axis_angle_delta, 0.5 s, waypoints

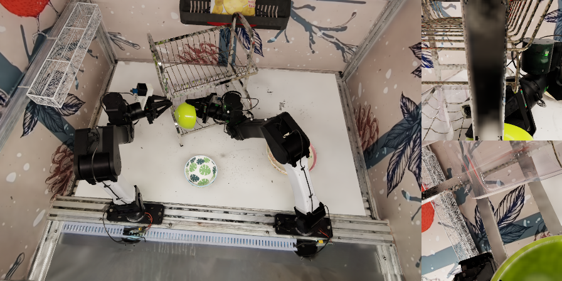R 407 150 147, 26 97 0, -39 11 -91, 10. L 358 215 215, 44 -90 0, -90 -44 1, 18. Camera -176 32 951, 47 2 -88, 7 -100 1

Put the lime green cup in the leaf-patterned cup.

right position: -0.3 -0.1 1.6; rotation: 0.42 -0.88 0.21 2.3; gripper: 0.0
left position: 0.0 0.0 0.0; gripper: 0.0
